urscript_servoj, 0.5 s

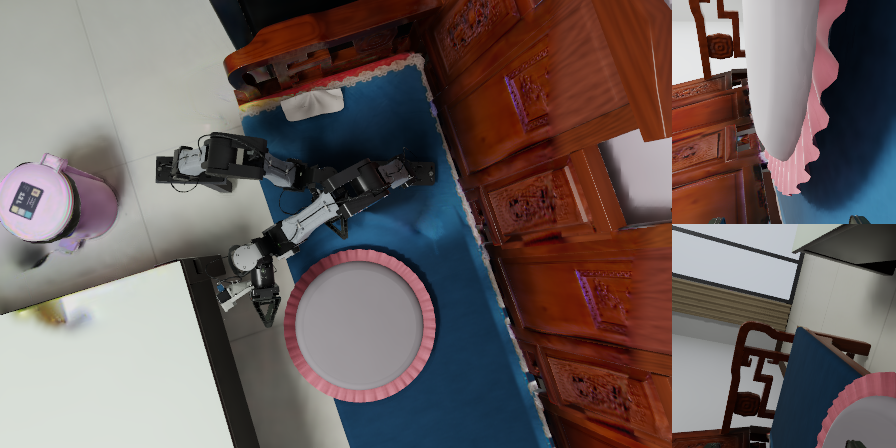R joints 122 118 77 30 -63 64, -402 43 215, -99 -11 -9, 6 27 -96, 54. L joints -96 127 54 51 55 107, -181 -143 58, -86 -46 -22, 18 12 -98, 53. Camera -205 -127 1319, 4 0 -100, 2 -100 0
servoj([2.1328, 2.0522, 1.3356, 0.5191, -1.1070, 1.1232]) # right
rq_move(107) # right
servoj([-1.6687, 2.2131, 0.9488, 0.8818, 0.9521, 1.8636]) # left
rq_move(108) # left

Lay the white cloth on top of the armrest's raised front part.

servoj([2.1298, 2.0518, 1.3330, 0.5241, -1.1006, 1.1279]) # right
rq_move(105) # right
rq_move(99) # left
